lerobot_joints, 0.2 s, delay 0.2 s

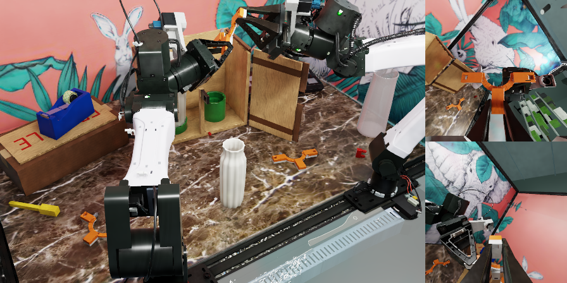R joints 52 64 52 35 -16 -27, 199 10 455, 36 85 39, 69 -52 50, 18. L joints -28 53 52 7 48 -54, 201 53 398, 23 -97 7, -63 -10 77, 20. Camera -474 480 797, 67 -40 -62, -51 -86 0
{"right_j1.pos": 52.2, "right_j2.pos": 63.6, "right_j3.pos": 52.0, "right_j4.pos": 35.0, "right_j5.pos": -15.6, "right_j6.pos": -26.6, "right_grip.pos": 18, "left_j1.pos": -27.6, "left_j2.pos": 53.0, "left_j3.pos": 51.9, "left_j4.pos": 6.7, "left_j5.pos": 48.2, "left_j6.pos": -54.1, "left_grip.pos": 20}

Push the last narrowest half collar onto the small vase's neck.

{"right_j1.pos": 50.8, "right_j2.pos": 59.2, "right_j3.pos": 49.4, "right_j4.pos": 34.3, "right_j5.pos": -17.2, "right_j6.pos": -25.4, "right_grip.pos": 31, "left_j1.pos": -27.3, "left_j2.pos": 53.2, "left_j3.pos": 51.7, "left_j4.pos": 7.1, "left_j5.pos": 48.5, "left_j6.pos": -54.1, "left_grip.pos": 8}
